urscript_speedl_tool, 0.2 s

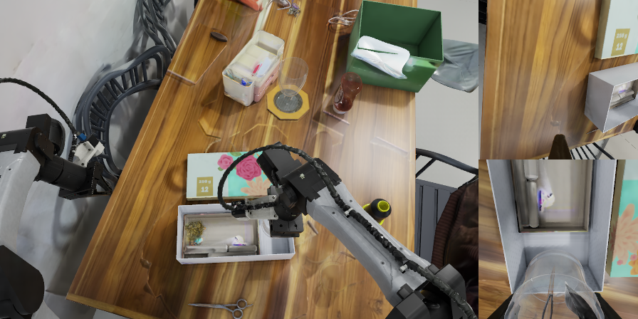R 80 753 211, -15 99 0, -3 0 100, 66. L -322 744 279, 43 90 2, 90 -44 4, 0. Camera 897, -1 90 44, 100 1 0

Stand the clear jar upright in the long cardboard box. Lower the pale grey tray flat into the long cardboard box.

speedl(in_tool([-0.001, 0.001, 0.013, 0.00, 0.00, 0.00]), a=5) # right
rq_move(90) # right
speedl(in_tool([-0.001, -0.003, 0.001, 0.00, 0.00, 0.00]), a=5) # left
rq_move(255) # left
